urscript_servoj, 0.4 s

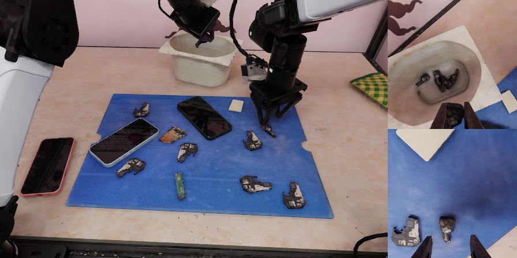R joints 23 113 81 -58 1 -7, 336 -162 41, 1 -1 -100, 51 -86 1, 41. L joints -30 131 124 -43 2 13, 507 -8 158, 53 -35 -77, -67 -73 -13, 17. Camera -154 -1 445, 74 3 -68, 4 -100 0
servoj([0.4052, 1.9787, 1.4217, -1.0069, 0.0091, -0.1283]) # right
rq_move(141) # right
servoj([-0.5277, 2.2799, 2.1570, -0.7559, 0.0326, 0.2268]) # left
rq_move(209) # left

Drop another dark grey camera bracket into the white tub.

servoj([0.4093, 1.9768, 1.4232, -1.0255, 0.0018, -0.1438]) # right
rq_move(142) # right
servoj([-0.4790, 2.3780, 2.2176, -0.6090, 0.0158, 0.1464]) # left
rq_move(255) # left
